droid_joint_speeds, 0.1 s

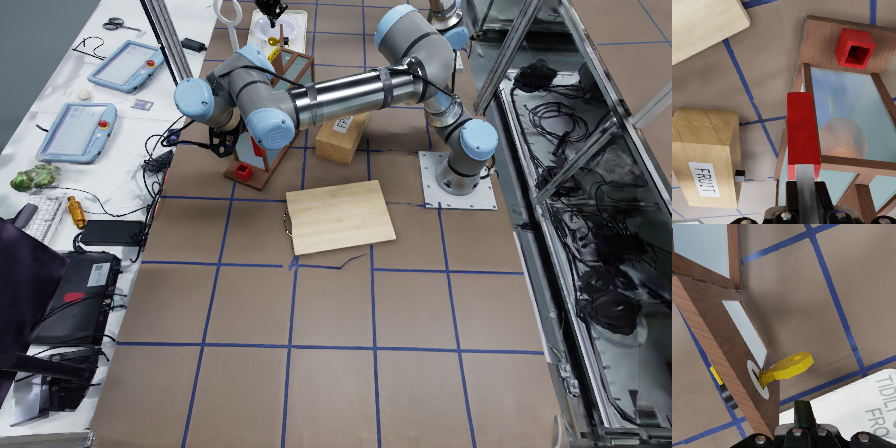R joints 96 -60 67 -99 -90 -62, 688 -166 228, 1 0 -100, 93 -37 1, 0. L joints -64 -126 -49 -119 65 -45, 674 430 288, -15 -55 -82, 97 -22 -3, 14. Camera 457 1128 1017, -2 -49 -87, -100 -2 4

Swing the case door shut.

[-0.01, -0.01, 0.00, 0.00, 0.00, -0.01, 1.00, -0.17, -0.26, 0.06, 0.28, -0.08, -0.18, 1.00]
